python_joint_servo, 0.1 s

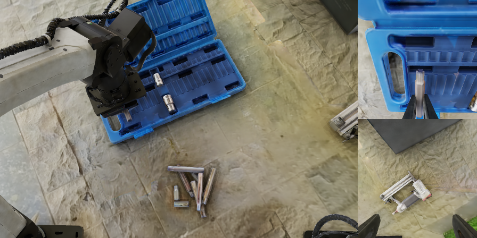R joints -41 90 111 -87 -18 -36, 277 -481 322, 48 -2 -87, -3 -100 1, 94. L joints -32 104 68 -54 0 -57, 273 144 48, 0 0 -100, 43 -90 0, 10. Camera -1 -2 716, 35 4 -94, 2 -100 -4
right.servo_j([-0.713, 1.578, 1.937, -1.523, -0.308, -0.624])
right.gripper.move(0.094)
left.servo_j([-0.550, 1.819, 1.193, -0.939, -0.004, -0.986])
left.gripper.move(0.010)

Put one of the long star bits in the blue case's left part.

left.servo_j([-0.556, 1.829, 1.193, -0.936, -0.002, -0.991])
left.gripper.move(0.000)
